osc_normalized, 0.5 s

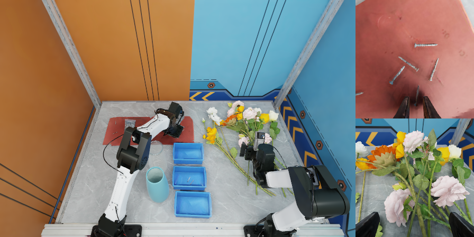R 380 -314 84, 90 -14 -41, -13 -99 6, 94. L 492 77 18, 30 -16 -94, -46 -89 0, 19. Camera -121 55 900, 63 1 -77, 0 -100 -1

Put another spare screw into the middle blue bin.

[0.000, 0.000, 0.000, 0.000, 0.000, 0.000, -1.00, -0.049, 0.033, -0.074, 0.043, 0.056, 0.014, 0.76]
